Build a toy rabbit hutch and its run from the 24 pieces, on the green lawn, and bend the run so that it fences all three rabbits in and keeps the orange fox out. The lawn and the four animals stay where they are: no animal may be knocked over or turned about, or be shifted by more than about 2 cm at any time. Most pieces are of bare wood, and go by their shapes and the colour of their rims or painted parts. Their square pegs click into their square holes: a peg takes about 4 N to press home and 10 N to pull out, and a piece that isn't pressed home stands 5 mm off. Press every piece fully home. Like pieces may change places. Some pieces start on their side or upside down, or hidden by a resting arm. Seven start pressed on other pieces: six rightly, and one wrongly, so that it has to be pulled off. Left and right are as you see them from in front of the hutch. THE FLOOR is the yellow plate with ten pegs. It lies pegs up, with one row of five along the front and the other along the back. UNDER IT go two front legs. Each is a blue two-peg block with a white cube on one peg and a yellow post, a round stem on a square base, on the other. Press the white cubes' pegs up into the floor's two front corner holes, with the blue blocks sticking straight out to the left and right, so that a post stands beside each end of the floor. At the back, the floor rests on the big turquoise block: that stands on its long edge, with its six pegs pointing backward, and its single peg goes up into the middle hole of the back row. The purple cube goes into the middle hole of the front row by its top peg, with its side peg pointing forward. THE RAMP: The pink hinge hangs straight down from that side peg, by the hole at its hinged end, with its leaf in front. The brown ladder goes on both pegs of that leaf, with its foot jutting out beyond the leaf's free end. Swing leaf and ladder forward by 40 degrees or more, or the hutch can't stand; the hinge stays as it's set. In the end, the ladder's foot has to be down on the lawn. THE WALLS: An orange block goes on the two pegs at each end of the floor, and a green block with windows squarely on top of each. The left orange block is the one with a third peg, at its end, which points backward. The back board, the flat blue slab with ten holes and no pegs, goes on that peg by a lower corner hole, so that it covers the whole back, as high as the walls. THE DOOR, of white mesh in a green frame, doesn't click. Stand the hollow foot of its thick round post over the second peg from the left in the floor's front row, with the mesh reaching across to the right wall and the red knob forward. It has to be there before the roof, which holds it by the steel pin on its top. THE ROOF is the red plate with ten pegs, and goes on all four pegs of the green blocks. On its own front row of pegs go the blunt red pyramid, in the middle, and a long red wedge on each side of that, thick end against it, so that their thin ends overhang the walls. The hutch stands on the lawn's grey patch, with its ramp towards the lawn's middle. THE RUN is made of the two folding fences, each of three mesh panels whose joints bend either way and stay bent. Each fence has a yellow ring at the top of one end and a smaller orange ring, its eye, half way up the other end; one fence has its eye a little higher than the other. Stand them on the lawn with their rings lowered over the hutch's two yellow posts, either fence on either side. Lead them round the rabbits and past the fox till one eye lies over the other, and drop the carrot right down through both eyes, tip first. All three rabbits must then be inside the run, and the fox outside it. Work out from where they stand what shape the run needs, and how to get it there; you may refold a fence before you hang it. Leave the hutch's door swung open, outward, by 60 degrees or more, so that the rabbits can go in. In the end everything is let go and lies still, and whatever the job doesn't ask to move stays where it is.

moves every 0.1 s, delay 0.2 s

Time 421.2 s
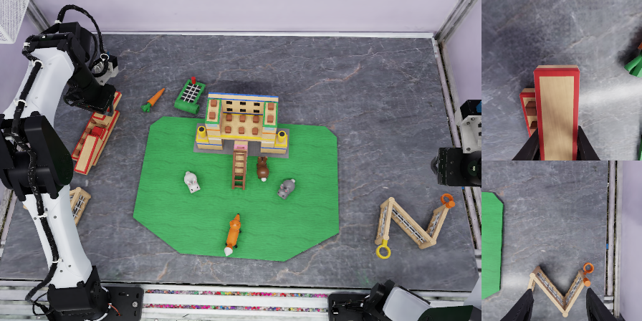C567 R599669316501591540600500498052 L411705368500600504595501470031

L496493488493499500490
L497493483492499500490
L497492482492499500490
L497492482493499500490
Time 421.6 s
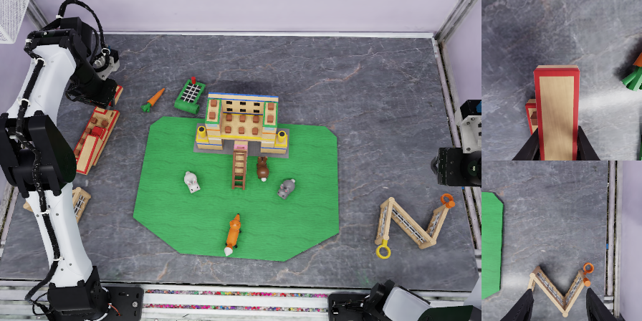C567 R599669316501591540600500498052 L411705371500600506596502470031

L497492482493499500490
L497493484493499500490
L497493485494499500490
L498495488495499500490
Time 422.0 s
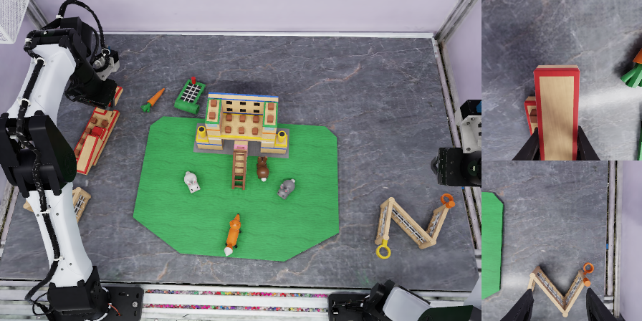C567 R599669316501591540600500498052 L411704370500600504596501470031

L498500489496500500490
L499500493
L498500496
L498500497
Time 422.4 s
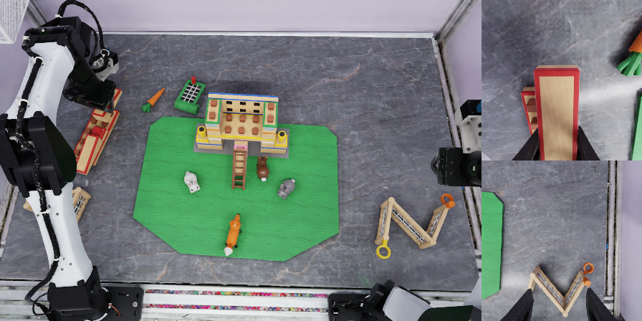C567 R599669316501591540600500498052 L411703367500600500596500471031

L498500498
L498498500
L498497501
L498497501
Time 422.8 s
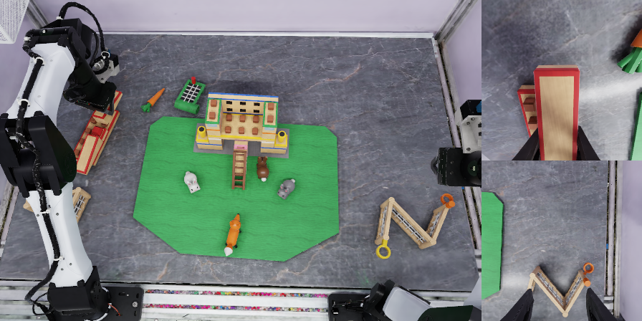C567 R599669316501591540600500498052 L412704366500600499596499471031

L498497501
L499497502
L499496502
L500496502
L500496502
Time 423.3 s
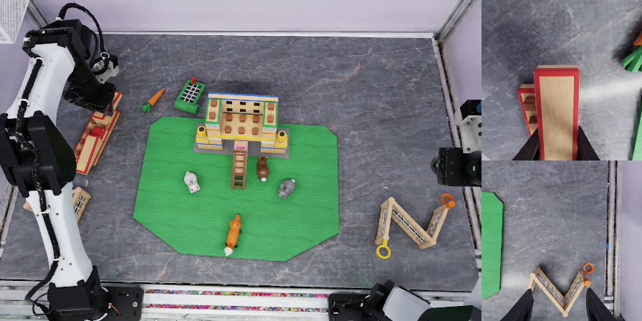C567 R599669316501591540600500498052 L411704366500600498596500471031

L500496502
L500497502
L500498502
hold
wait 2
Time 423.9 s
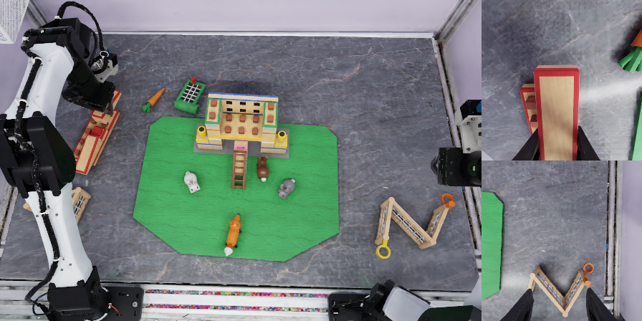C567 R599669316501591540600500498052 L411703367500600500596500471031

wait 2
L499503500
L497506498501499501490
L497510497
L498512495499499501490
L498508499
L499504500
L499503499
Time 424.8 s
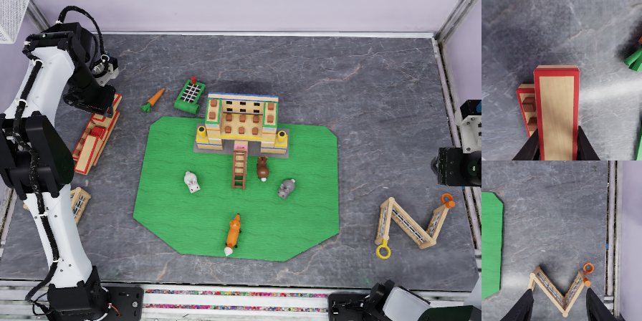C567 R599669316501591540600500498052 L411706366500600499596500471031

L500503498
L500503498
L500503498
L500503498
L500503498
L500502498
hold
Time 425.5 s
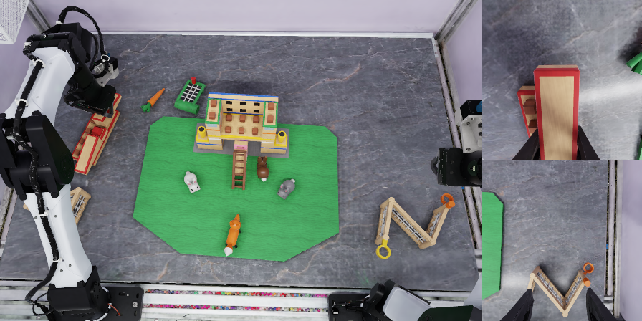C567 R599669316501591540600500498052 L410706366499600500596501471031

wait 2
L499500499
L498499498
L498499498
L499498499
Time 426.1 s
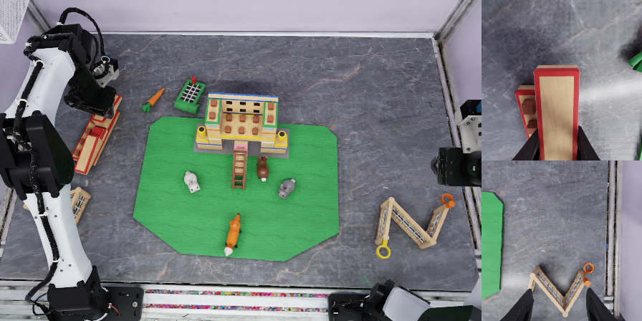C567 R599669316501591540600500498052 L410707365499600499596500471031

L500497499
L500497499
L500497500
L500498500
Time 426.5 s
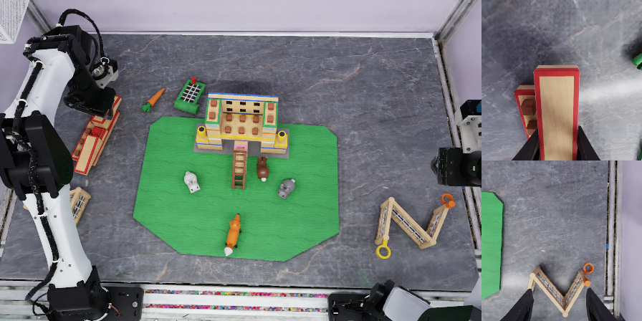C567 R599669316501591540600500498052 L410707365499600499596500471031

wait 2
L500502499
L500505499
L500508499
L500511499
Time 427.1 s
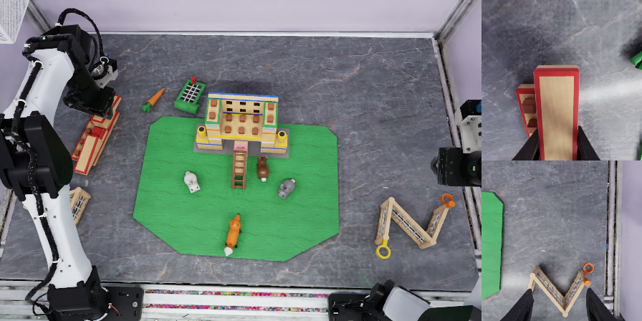C567 R599669316501591540600500498052 L410707365499600499596500471031

L500518495496500499490
L501524491494500499490
L501531487491500499490
L502539483488500498490
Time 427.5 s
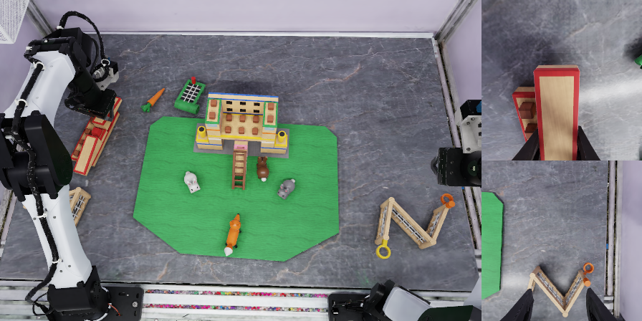C567 R599669316501591540600500498052 L410708365499600499596500471031

L502538483488500498490
L502537483488500498490
L501537483488500499490
L501537483488500499490
L501529488491500499490
L500521492494500499490
L500513497497500500490
L499505501500500500490
L499506501
L499507501
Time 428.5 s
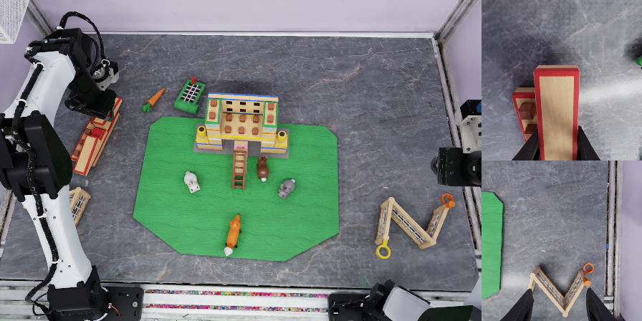C567 R599669316501591540600500498052 L410708365499600500596501471031

L499507501
L499507501
L499507501
L499507501
L499507501
L499507501
L499507501
L499507500
L500507499
L500507499
L500506499
L500506499
L500506499
L500506499
L500505499
L500505499
L500505499
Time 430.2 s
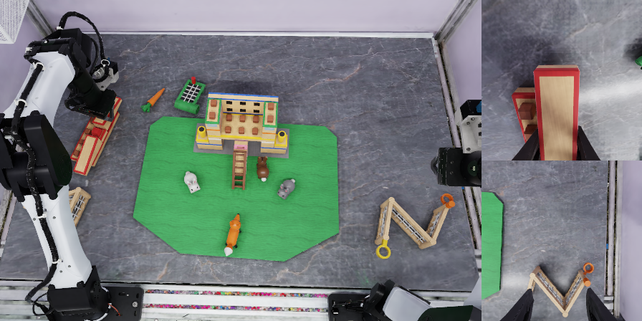C567 R599669316501591540600500498052 L410709365500600500596500471031

L500505499
L500505499
L500505499
L500504499
L500504499
L500505499
L500505499
L500506498498500500490
L500507497497500500490
L501515494494500500490
L501522490492500499490
L502528487490500499490
L502533484488500499490
L503538481486500499490
L503545477484500498490
L503545478485500498490
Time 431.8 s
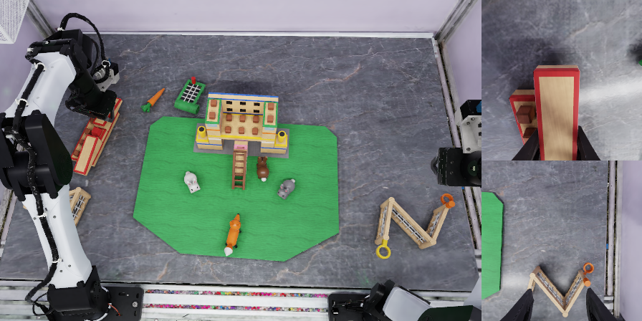C567 R599669316501591540600500498052 L410710365500600499596500471031

L503544478485500498490
L503544478485500498490
L503544477485500498490
L503537481487500499490
L502530485490500499490
L502522489492500499490
L501516493495500500490
L501509497497500500490
L500502501500500500490
L500502500
L500502500
L500503500
L500502500
L500503500
L500503500
L500502500
L500503500
L500502500
L500502500
L501502500
L500503500
L500502500
L500501500
L500499500
L500499500500500500522
L500499500500500500522
L500499500500500500520
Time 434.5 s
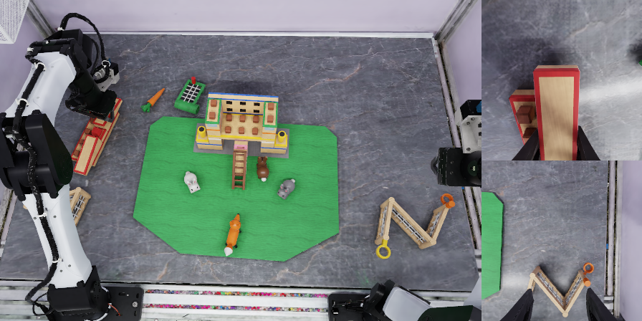C567 R599669316501591540600500498052 L410710365500600499596500471032

L501496499
L501496499
L501496499
L502484494497500500500
L503472489495500499500
L504462495498500500500
L506454502502500500500
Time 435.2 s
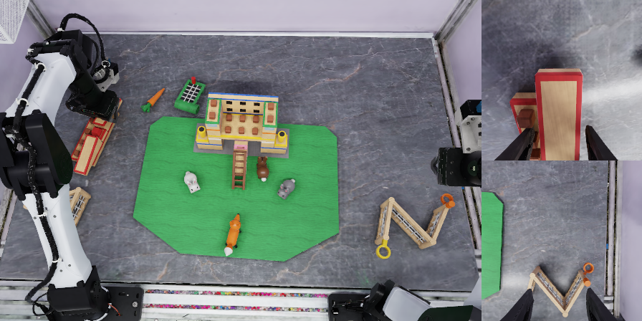C567 R599669316501591540600500498052 L410710365500600499596500472052

L525460513508500500505
L544468520512499500505
L567477529517499499510
L584477541523501497507
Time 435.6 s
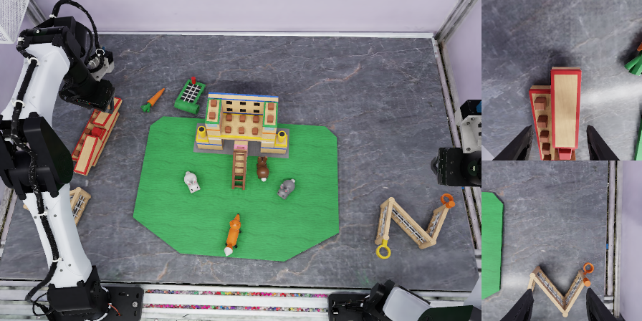C567 R599669316501591540600500498052 L411702368499600503596502473057

L588476541524501495510
L585473541525501494507
L578476535522500493510
L574481529518501492506
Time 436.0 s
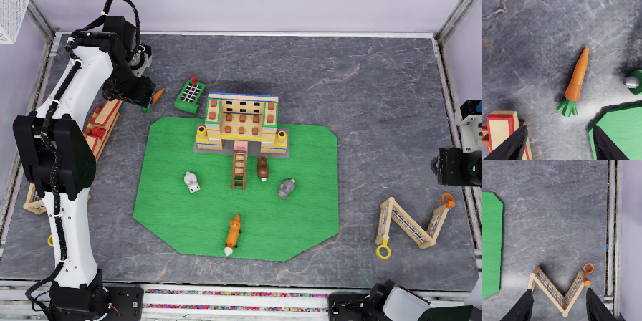C567 R599669316501591540600500498052 L438705377502598518595504469070

L564485524515501492507
L556490522512501492500
L539497518509500494500
L528500514507500495500
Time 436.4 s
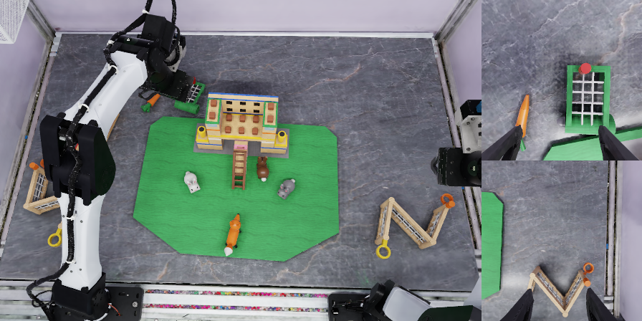C567 R599669316501591540600500498052 L458705382508595531594502467080

L518494510505500496500
L514490506504500497500
L513489503503501498500
L512488502503501498500
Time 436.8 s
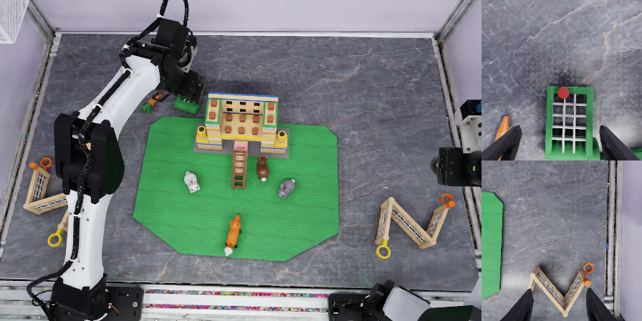C567 R599669316501591540600500498052 L462708385510594534595501468080

L512488502503501498500
L512488501502501498500
L511488501502502498500
L508488502
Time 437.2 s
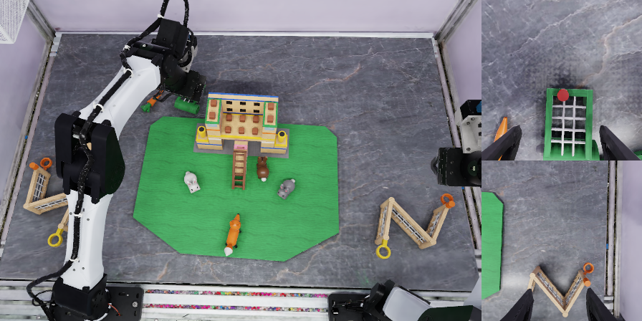C567 R599669316501591540600500498052 L463708385510593534595501468080

L504490501
L501493500
L500496499
L499496499
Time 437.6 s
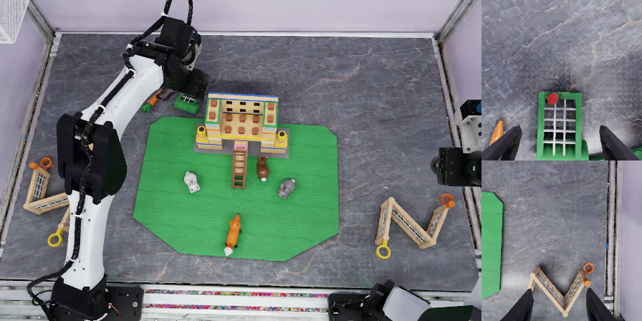C567 R599669316501591540600500498052 L465706386512593536594500467080

L499496500
L499496500
L499495501
L499496501
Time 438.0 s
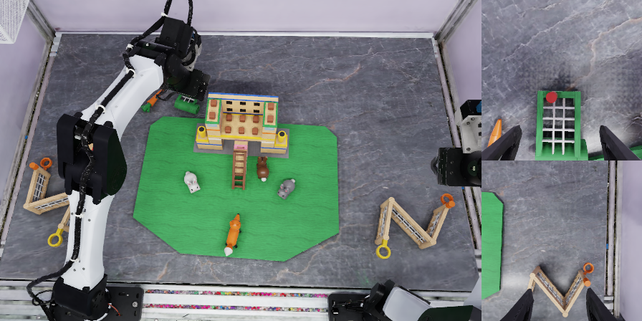C567 R599669316501591540600500498052 L465706385513593535594500466080

L499496501
L499497501
L500497501
L500497500
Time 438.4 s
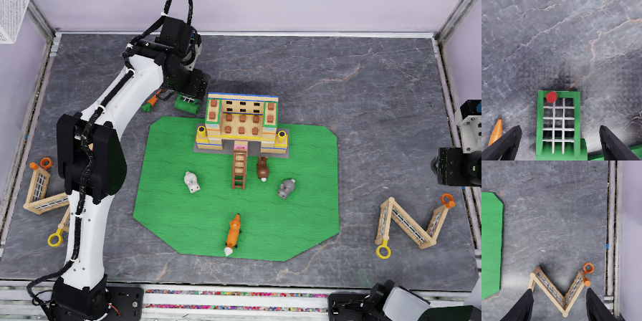C567 R599669316501591540600500498052 L465706385513593535594500466080

L500497500
L500497501
L500498500
L500497501
L500497500
L500498500
L500498500
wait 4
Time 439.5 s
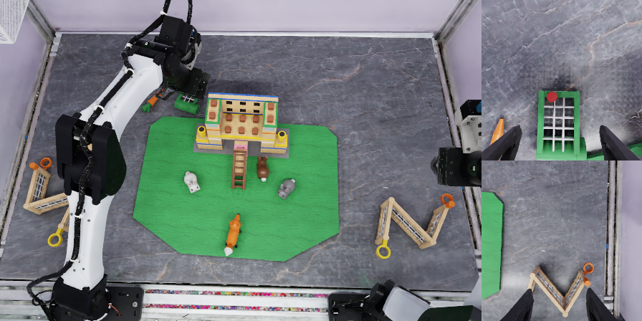C567 R599669316501591540600500498052 L465705385513593536594500466080

hold
L499507501
L497512501
L498520503
L500527503
L500525504
L500526504
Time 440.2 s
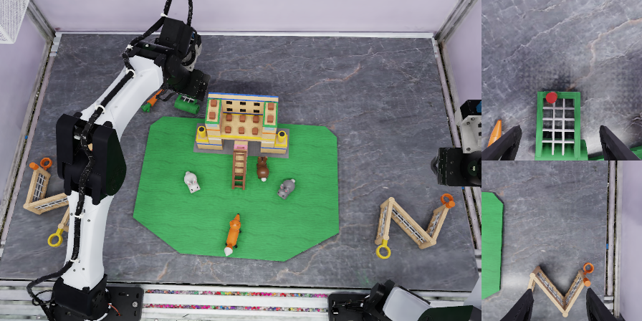C567 R599669316501591540600500498052 L466707386513592536594500466080

L500524502
L499523501497500501500
L499523499496500501500
L498524499496500501500
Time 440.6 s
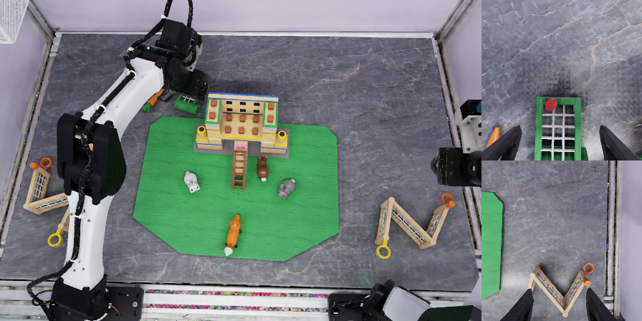C567 R599669316501591540600500498052 L466707387514591538594500466080

L498524499496500501500
L499524499496500501500
L499521499496500501500
L499515499
L499504501
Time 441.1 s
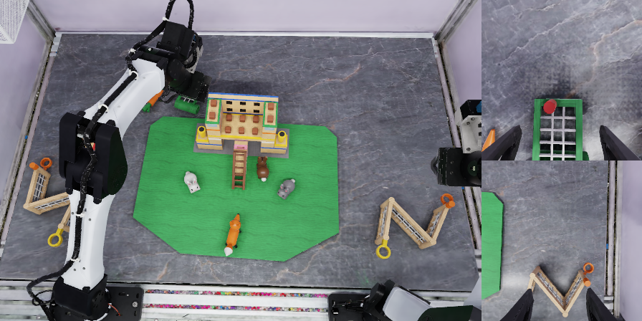C567 R599669316501591540600500498052 L466711386513592536594500466080

L500496502
L500495502
L499496501
L499497501
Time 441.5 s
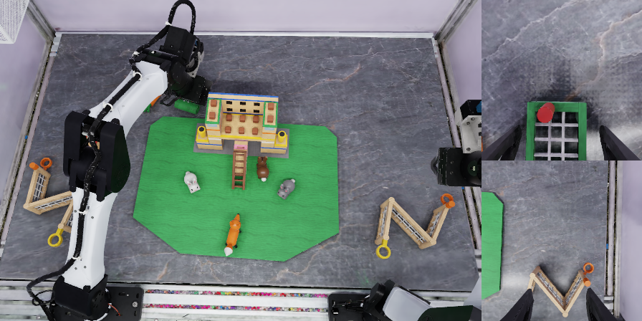C567 R599669316501591540600500498052 L466714386513593534594500466080

L499497501
L499498500
hold
hold
hold
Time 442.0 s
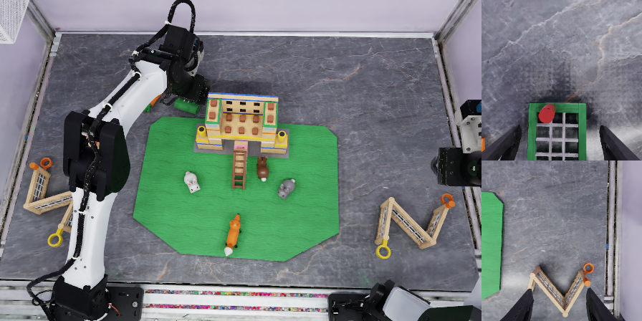C567 R599669316501591540600500498052 L466713387513593535594500466080

L500499499500500500460
L500499499500500500460
L500499499500500500460
L500499499500500500460
L500499499500500500460
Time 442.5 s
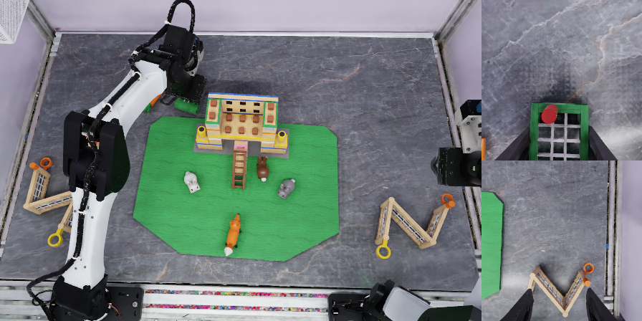C567 R599669316501591540600500498052 L466713387513593535594500466052

L500499499500500500460
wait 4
L500488499
L499477499
L491469488
L483461481502501500490
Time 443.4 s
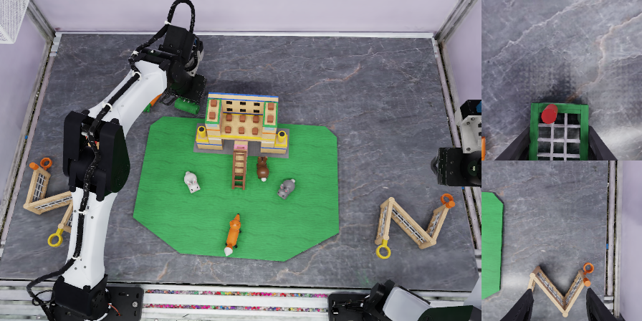C567 R599669316501591540600500498052 L466713386513593534594500466052

L469460467504503500490
L460461461507504500490
L454471456507505500490
L455478456507505500490
